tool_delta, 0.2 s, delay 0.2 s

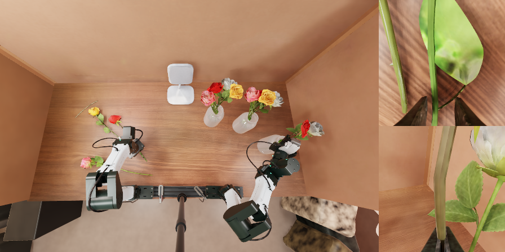R 520 754 136, 52 14 84, 85 -16 -50, 5. L -267 978 93, 0 100 2, 72 -1 70, 26. Camera 998, 4 97 24, 100 -4 0

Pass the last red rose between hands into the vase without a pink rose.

R493505491501499499521 L491494507502498500474
